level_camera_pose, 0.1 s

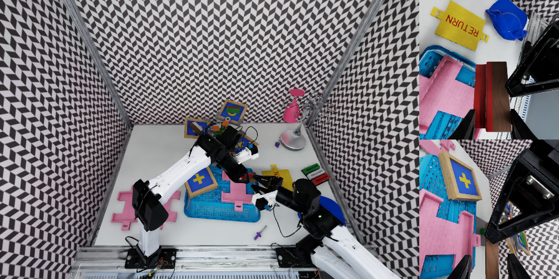R 168 674 329, -76 25 60, 9 -87 48, 41. L 125 668 347, 61 78 -14, 33 -41 -85, 39. Camera 905, -1 78 63, 100 1 0
R542669332424525560509413548041 L531667337561578486533459415039

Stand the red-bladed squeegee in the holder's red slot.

R541669334425524561510412547042 L531667337561578486533459415000
